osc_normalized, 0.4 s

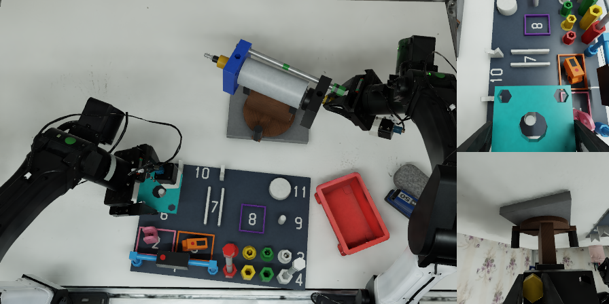R 404 -235 123, 28 65 -71, -91 41 1, 17. L 220 111 106, -7 -59 -80, -99 10 1, 78. Camera -23 -23 990, 34 0 -94, 1 -100 1

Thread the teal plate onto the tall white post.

[0.000, 0.000, 0.000, 0.000, 0.000, 0.000, 1.00, -0.002, 0.000, -0.062, -0.001, -0.004, 0.000, 0.17]
